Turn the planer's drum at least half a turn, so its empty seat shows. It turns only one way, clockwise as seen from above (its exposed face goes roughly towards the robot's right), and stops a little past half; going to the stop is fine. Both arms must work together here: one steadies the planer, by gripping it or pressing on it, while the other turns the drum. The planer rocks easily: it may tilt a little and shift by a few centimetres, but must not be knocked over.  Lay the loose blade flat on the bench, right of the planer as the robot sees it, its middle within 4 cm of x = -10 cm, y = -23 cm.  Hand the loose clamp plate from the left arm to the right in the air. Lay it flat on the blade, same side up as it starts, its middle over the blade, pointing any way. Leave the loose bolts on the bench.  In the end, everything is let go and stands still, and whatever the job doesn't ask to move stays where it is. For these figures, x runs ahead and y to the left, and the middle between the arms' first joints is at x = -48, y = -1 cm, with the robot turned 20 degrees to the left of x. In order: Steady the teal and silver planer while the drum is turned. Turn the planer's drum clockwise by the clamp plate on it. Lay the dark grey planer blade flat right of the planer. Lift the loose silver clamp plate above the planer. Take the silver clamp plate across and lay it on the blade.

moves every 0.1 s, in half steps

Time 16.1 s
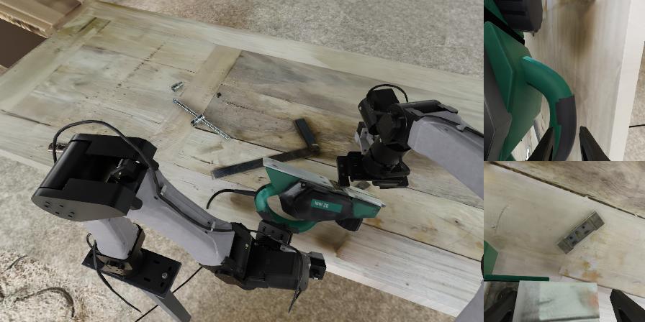C554 R567655345500599512600500497092 L524668323546561565480578441027

R494514476487496501500 L493512505
R494514476487496501500 L493512503
R494514476487496501500 L493512505
R494514476487496501500 L493512505
R494514476487496501500 L493512503
R495512478487496501500 L493512505
R495512478487496501500 L493512505
R495512478487496501500 L493512503
R495512478487496501500 L493512503
R495512478487496501500 L493512505
R495512478487496501500 L493512505
R495512478487496501500 L493512505
R496512480489496500500 L493512503
R496512480489496500500 L493512503
R496512480489498500500 L493512505
R496510482489498500500 L493512505
R496512482489498500500 L493512505
R496510482489498500500 L493512503
R496510482489498500500 L493512505
R496510482489498500500 L493512505
R496510482489498500500 L493512503
R496510482490498502500 L493512505
R496510482490498502500 L493512505
R495506493496498502500 L493512503
R494502507501498502500 L493512503
R495500519508500503500 L493512505
R494496531514500503500 L493512505
R494496531514500503500 L493512505
R494496531512500503500 L493512503
R494496531512500503500 L493512505
R493496529512500503500 L493512505
R493496529514500503500 L493512503
R493496529512500503500 L493512505
R493496529512500503500 L493512505
R493496529512500503500 L493512505
R493496529512500503500 L493512503
R494496531512500503500 L493512503
R493496529512502503500 L493512505
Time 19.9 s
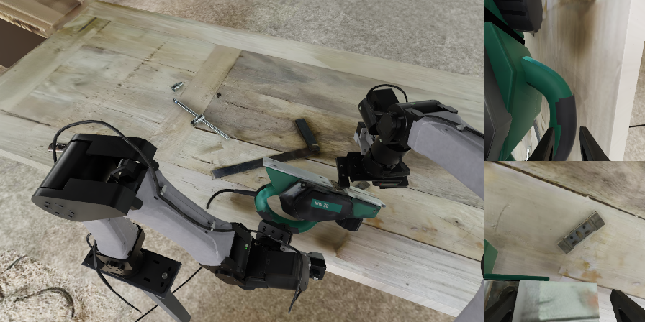C554 R567655345500599512600500499092 L524668323546561565480578441027

R495496528512502503500 L493512505
R495496528512502503500 L493512503
R495496528512502503500 L493512505
R495496528512502503500 L493512505
R495496528512502503500 L493512505
R494478522505502502500 L493512503
R495460518499502503500 L493512505
R490444513494502501500 L493512505
R489430505491502500500 L493512505
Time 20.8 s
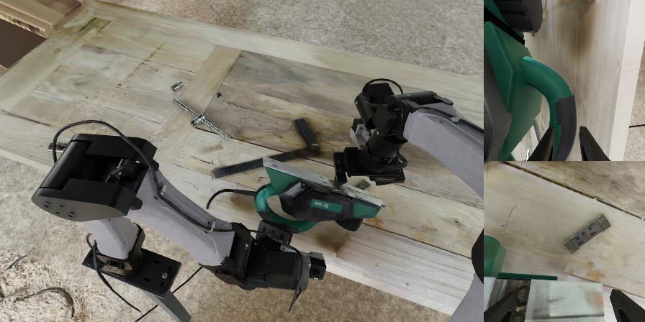C554 R564653347498600508600502501092 L524668323546561565480578441027

R486446502495504498500 L493512505
R485468500498506496500 L493512503
R489486500499508494500 L493512503
R499494507504510494500 L493512505
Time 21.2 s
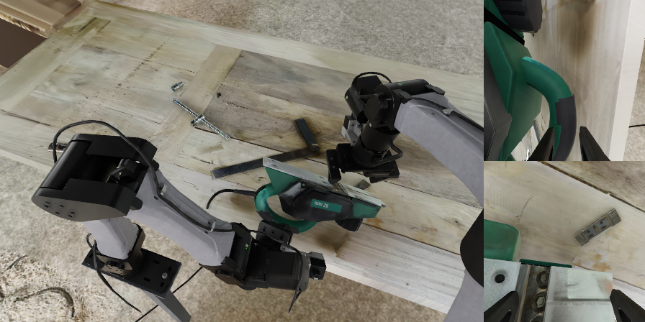C554 R560650345498600504600502504092 L524668323546561565480578441027

R506498513507512497500 L493510505
R505504511509510496500 L493510505
R505510511509510496500 L493512503
R501506513509510496500 L493512505
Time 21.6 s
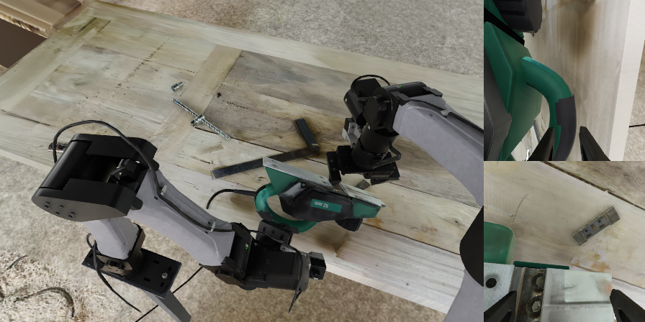C554 R561652345499600503600501503092 L524668323546561565480578441027

R498506512508510499500 L493510505
R498510510509510500500 L493510505
R497514508509508500500 L493510505
R497512508508508499500 L493510505
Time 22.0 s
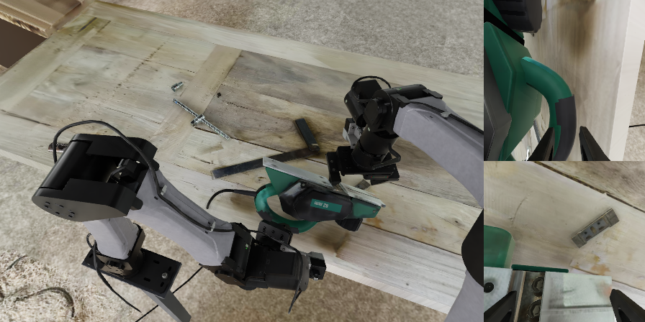C554 R561653345500600505600500502092 L524668323546561565480578441027

R496510506506508499500 L493510503
R495508504504508500500 L493510503
R495508504504508500500 L493510503
R495506504504508500500 L493510503
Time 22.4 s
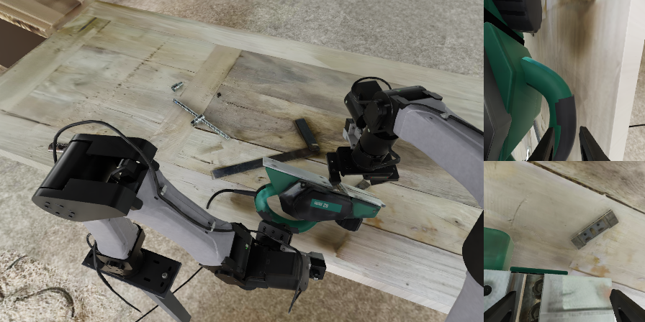C554 R562653346500600506600500502092 L524668323546561565480578441027

R493506503503508501500 L493510503
R493506503503508501500 L493510505
R495504502503508501500 L493510503
R495504502503508501500 L493510503
R493506503503506501500 L493510503
R493506503503508501500 L493510503
R495506502503508501500 L493510505
R495504502503508501500 L493510505
R504506498503508501500 L493510503
R513506494503506501500 L493510503
R520506491503506501500 L493510505
R529506487502506499500 L493510505
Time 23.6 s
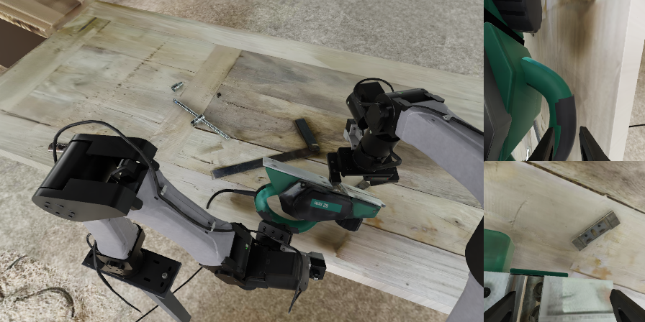C554 R562654346497600507600502501092 L524668323546561565480578441027

R529502487501506497500 L493510503
R529500487499506494500 L493510503
R529498485499504492500 L493510503
R529498487498504490500 L493510505
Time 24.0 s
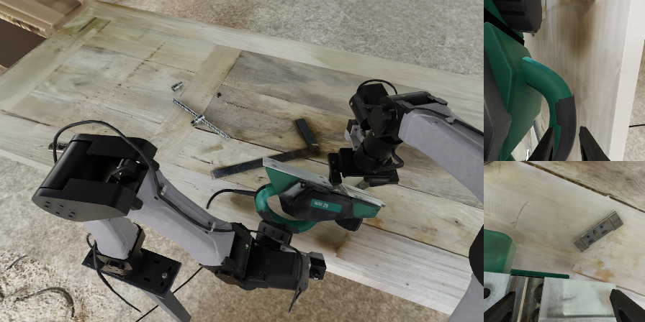C554 R562654346495600508600505501092 L524668323546561565480578441027

R529498487498504490500 L493510503
R529498487498504490500 L493510503
R529498487498504490500 L493510503
R529498487498504490500 L493510503
R529498485498504490500 L493510505
R529498487498504490500 L493510505
R529500485498504490500 L493510503
R530500485498504490500 L493510503
R532502484496504491500 L493510503
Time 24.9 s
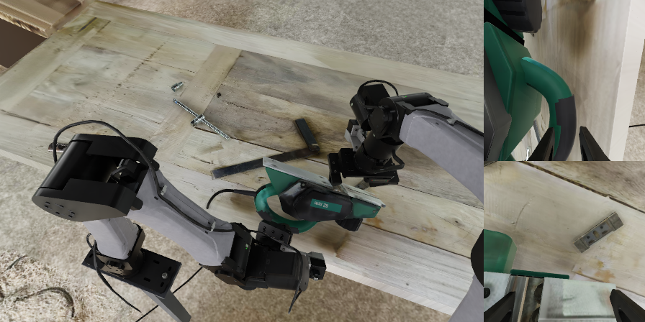C554 R562654346495599509600505501092 L524668323546561565480578441027

R531504482496504491500 L493510505
R531504482495504489500 L493510503
R532506479495504489500 L493510503
R532508479495502489500 L493510503
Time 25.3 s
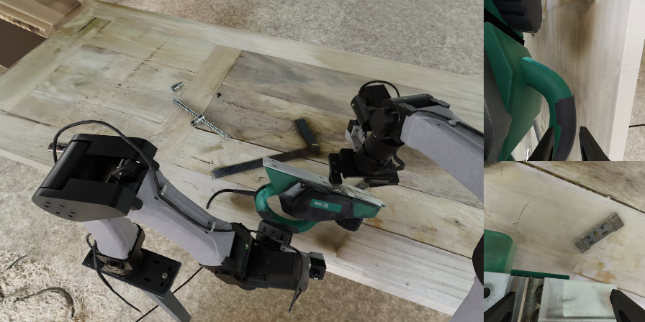C554 R562654346494599510600506501092 L524668323546561565480578441027

R533510477493502490500 L493510503
R533512475493502488500 L493510505
R532514473492504486500 L493510503
R534516472492504486500 L493510503
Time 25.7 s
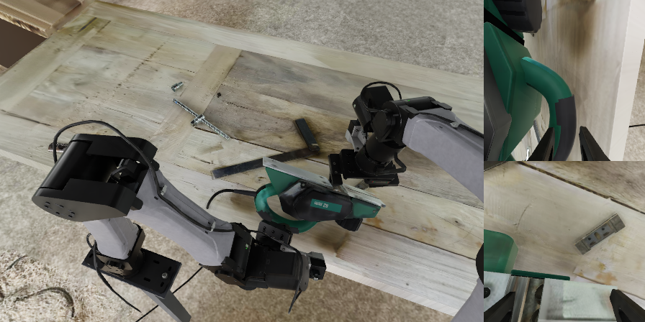C554 R562655346493599512600507501092 L524668323546561565480578441027

R535520470490504487500 L493510503
R534522468489504485500 L493510503
R533524466487504486500 L493510503
R532528464487504484500 L493510503
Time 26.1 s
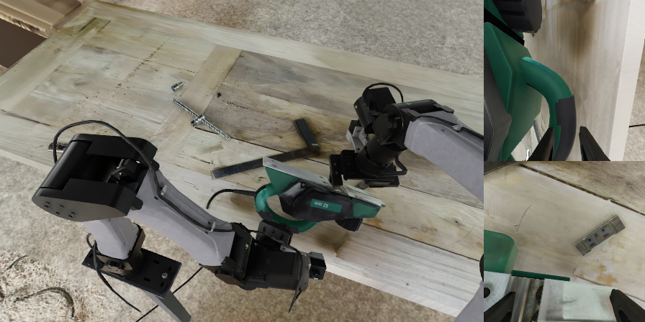C554 R562655346492599514600508501092 L524668323546561565480578441027

R534530463487504484500 L493510505
R534530463485504485500 L493510505
R533530461482504484500 L493510503
R533528461482504484500 L493510503
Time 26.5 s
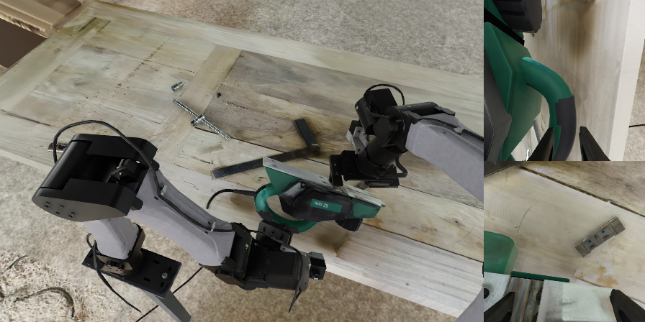C554 R562655346492598515600508501092 L524668323546561565480578441027

R533528461482504484500 L493510503
R533528461482504484500 L493510505
R531526460482504484500 L493510503
R531526460480504485500 L493510503
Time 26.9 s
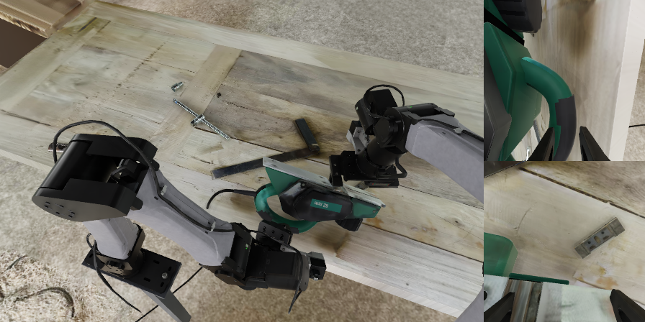C554 R562656346492598516600508501092 L524668323546561565480578441027

R533524460480504485500 L493510503
R533524460480504485500 L493510505
R531524460480504485500 L493510503
R531524460480504485500 L493510503
R533524460480504485500 L493510505
R531524460480504485500 L493510503
R531524460480504485500 L493510503
R531524460480504485500 L493510503
R500500500500500500500 L493510505
L493510503
L493510503
L493510505
L493510503
L493510503
L493510503
L493510505
L493510503
R505496502489502490500 L493510503
R509490505479506481500 L493510505
R509490505481506482500 L493510503
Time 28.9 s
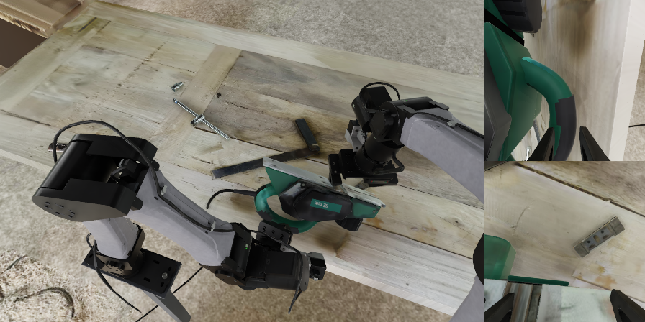C554 R562656347495599510600505501092 L524668323546561565480578441027

R507488501489506485500 L493510503
R507486495496506491500 L493510503
R505486496498506495500 L493510505
R512488493498506495500 L493510503
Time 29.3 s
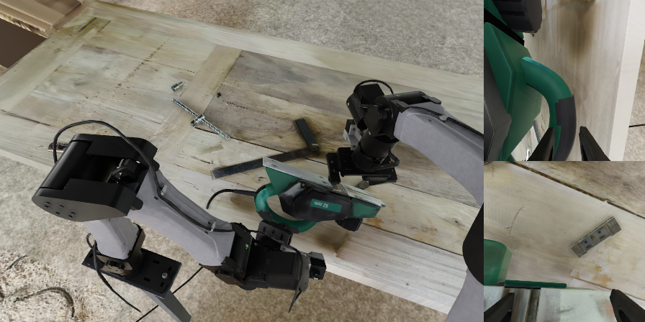C554 R562656348498600508600502501092 L524668323546561565480578441027

R520490491498506495500 L493510503
R526490489498506495500 L493510503
R531492486498506495500 L493510505
R531492486498506495500 L493510503
R527492486498504495500 L493510503
R527492486498504495500 L493510503
R525490487499504494500 L493510505
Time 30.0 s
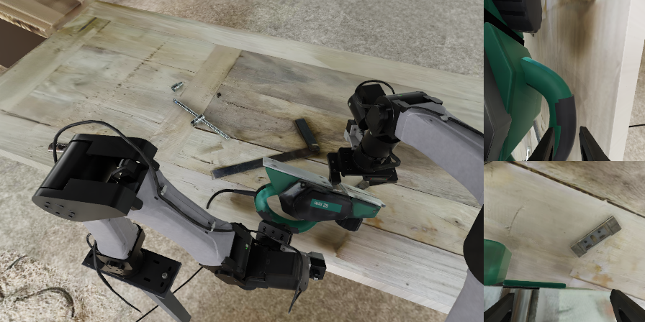C554 R562656348497600507600503500092 L524668323546561565480578441027

R525490487499504494500 L493510505
R525490487499502494500 L493510503
R523490488498502495500 L493510503
R522490486498502495500 L493510503
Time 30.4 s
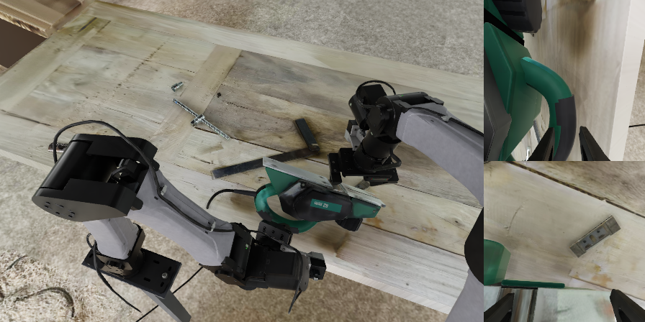C554 R563656347497600508600503500092 L524668323546561565480578441027

R522490486498502495500 L493510505
R520490487498504495500 L493510503
R522492486498504495500 L493510503
R523492483499504494500 L493510503
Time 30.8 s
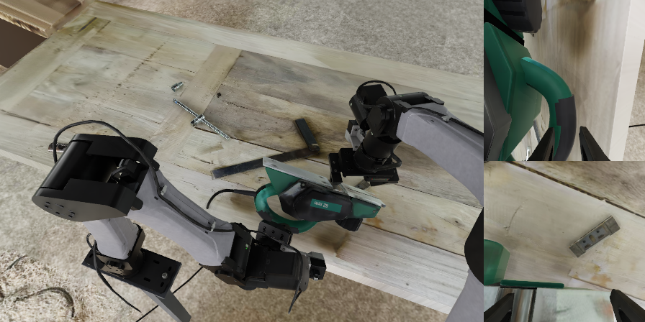C554 R563656347497600508600503500092 L524668323546561565480578441027

R522494481499504494500 L493510503
R522494481498502495500 L493510505
R523496479497502493500 L493510505
R525498476495502493500 L493510503
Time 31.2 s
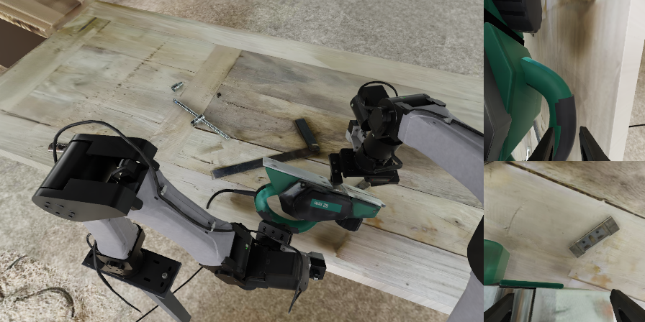C554 R563656347497600509600503500092 L524668323546561565480578441027

R524500474495502493500 L493510503
R523500473495502493500 L493510505
R524502470492502492500 L493510505
R523504468492502492500 L493510503
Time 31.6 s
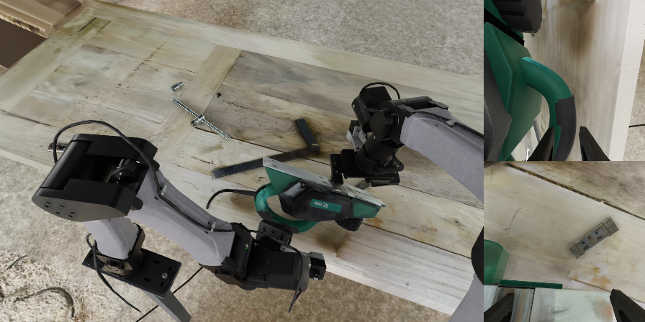C554 R564656347496599511600504500092 L524668323546561565480578441027

R522506464491502493500 L493510503
R522510464491502493500 L493510503
R522510460490502491500 L493510503
R521512458488502492500 L493510503
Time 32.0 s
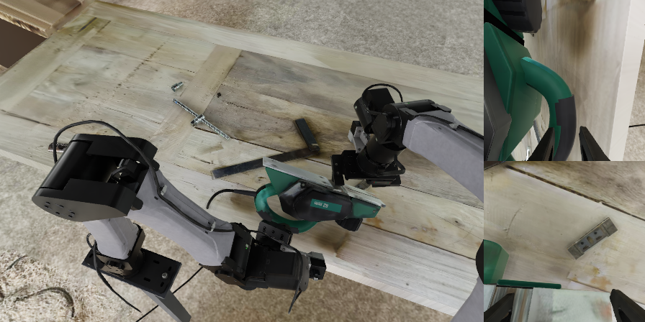C554 R564657347496599513600504500092 L524668323546561565480578441027

R518516455485502491500 L493510505
R517518453485502491500 L493510505
R517516453483502492500 L493510503
R515516454483502492500 L493510503
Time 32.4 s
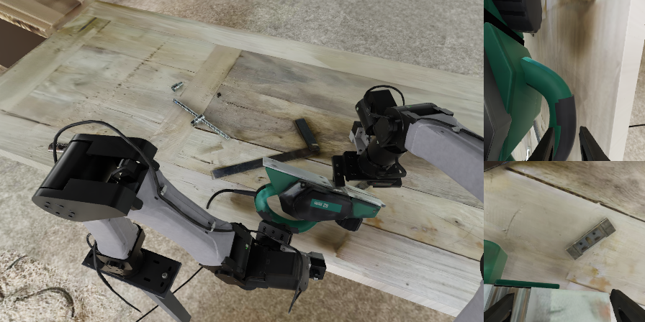C554 R564657347496599515600504500092 L524668323546561565480578441027

R515516454481502491500 L493510503
R515516454482502493500 L493510505
R513516455482502493500 L493510505
R511514456482502493500 L493510503
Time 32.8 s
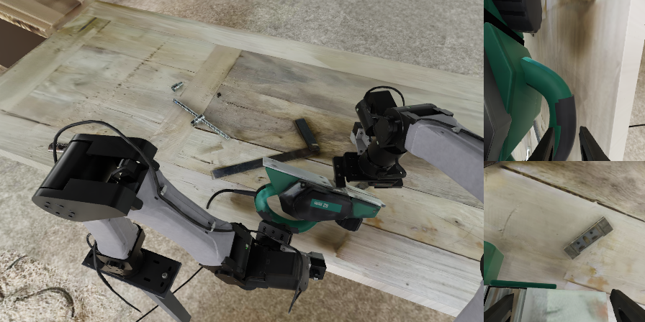C554 R565657347498599515600502499092 L524668323546561565480578441027

R509514457482502495500 L493510503
R508512457483502496500 L493510503
R505510461483502496500 L493510505
R501508462484500498500 L493510503
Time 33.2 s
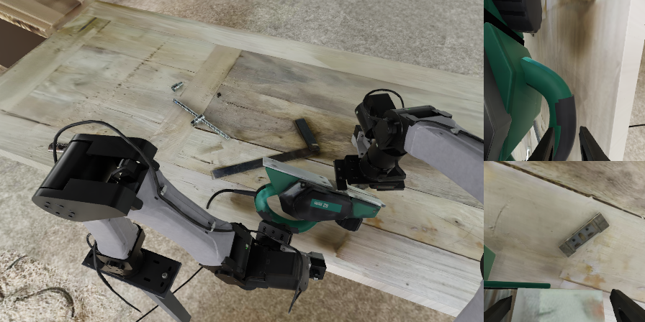C554 R567658345501599513600500499092 L524668323546561565480578441027

R498504466485500500500 L493510503
R499504468487500499500 L493510503
R499504468487500499500 L493510505
R499504468487500499500 L493510503
R499504468487500499500 L493510503
R499504468487500499500 L493510503
R499504468487500499500 L493510505
R500504470487500501500 L493510505
R500504470487500501500 L493510503
R501504471487500501500 L493510503
R501504471487500501500 L493510503
R501504471487500501500 L493510505
R501504471487500501500 L493510505
R501504471487500501500 L493510503
R501504471487500501500 L493510503
R501504471487500501500 L493510505
R501504471487500501500 L493510505
R501504471487500501500 L493510503
R501502487494500501500 L493510503
R498500501501500502500 L493510505
R498498516507500501500 L493510503
R498496529513500501500 L493510503
R498496529513500501500 L493510505
R498496529513500501500 L493510505
R497496528513500501500 L493510505
R497496528513500501500 L493510503
R498496529513500501500 L493510503
R498496529513500501500 L493510503
R497496528513500501500 L493510505
R497496528513500501500 L493510503
R497496528513500501500 L493510503
R497496528513500501500 L493510505
R498496529513500501500 L493510505
R497496528513500501500 L493510503
R497496528513500501500 L493510503
R497496528513500501500 L493510505
R498496529513500501500 L493510503
R497496528513500501500 L493510503
R498476525507500501500 L493510503
R498456520503500501500 L493510505
R496434517496500502500 L493510505
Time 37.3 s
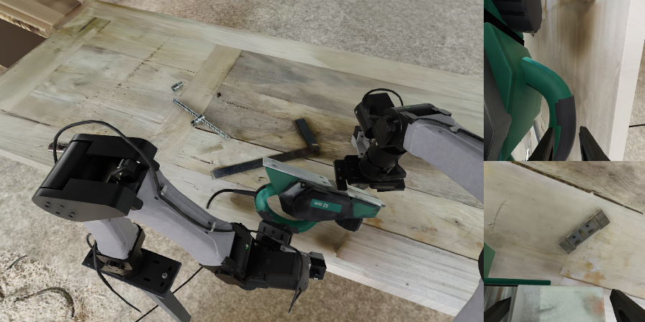C554 R566657344501600509600499499092 L524668323546561565480578441027

R497416514494500501500 L493510503
R482428528 L493510503
R471450543512502502500 L493510503
R472472547516504502500 L493510505
